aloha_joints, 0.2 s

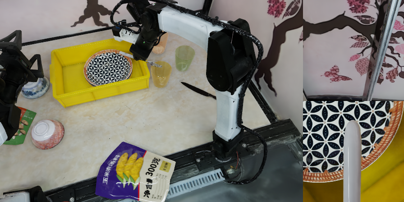R joints 22 111 97 -55 -10 -27, 408 -111 135, 25 29 -92, 78 -63 1, 10. L joints -8 73 37 37 12 -92, 405 214 280, 94 -34 3, -1 4 100, 91. Camera -112 -12 711, 48 -15 -87, -29 -96 0
[-0.145, 1.269, 0.646, 0.647, 0.217, -1.612, 0.98, 0.388, 1.942, 1.689, -0.953, -0.177, -0.479, 0.11]

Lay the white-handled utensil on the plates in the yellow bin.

[-0.145, 1.269, 0.646, 0.647, 0.217, -1.612, 1.00, 0.453, 2.007, 1.829, -0.946, -0.155, -0.409, 0.00]
